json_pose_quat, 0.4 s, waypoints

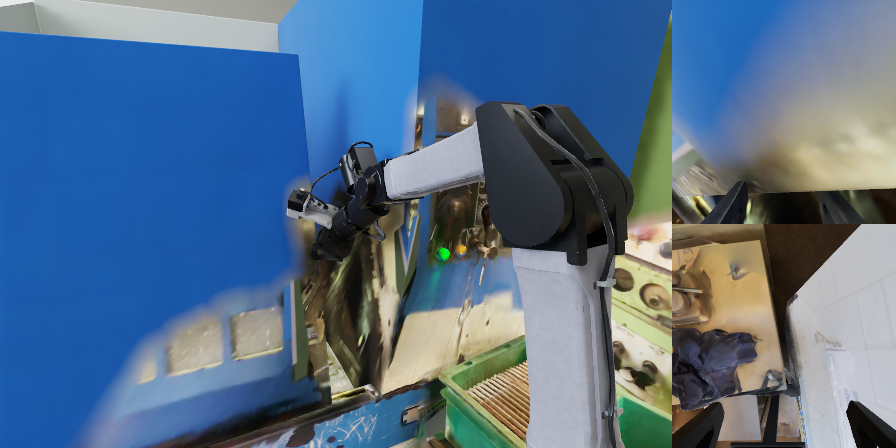R 271 -353 327, 48 -1 -88, 0 -100 2, 92. L -139 816 214, -37 70 -61, 47 71 52, 53. Camera -262 179 450, 23 93 -28, 97 -24 0
{"right": {"position": [0.271, -0.353, 0.327], "rotation": [0.007, 0.969, 0.002, 0.248], "gripper": 0.092}, "left": {"position": [-0.139, 0.816, 0.214], "rotation": [0.273, -0.160, -0.884, -0.344], "gripper": 0.053}}

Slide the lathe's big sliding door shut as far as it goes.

{"left": {"position": [-0.067, 0.842, 0.245], "rotation": [0.147, -0.208, -0.835, -0.489], "gripper": 0.052}}
